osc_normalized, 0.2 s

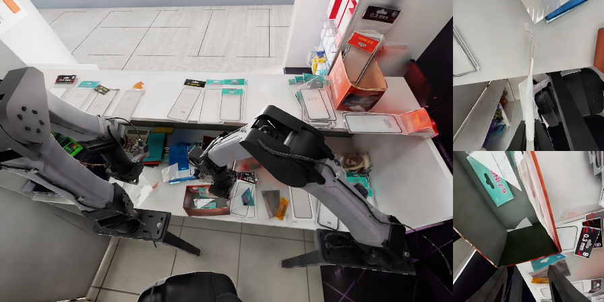R 169 64 -220, -4 -9 -100, 96 -29 -1, 46. L 148 391 -148, -12 4 -99, -17 -99 -2, 9. Camera -83 -8 474, 52 11 -84, 12 -99 -6

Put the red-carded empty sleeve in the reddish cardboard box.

[0.011, -0.186, -0.031, -0.014, -0.004, -0.209, -0.01, -0.006, -0.166, 0.065, -0.012, 0.028, -0.243, 1.00]
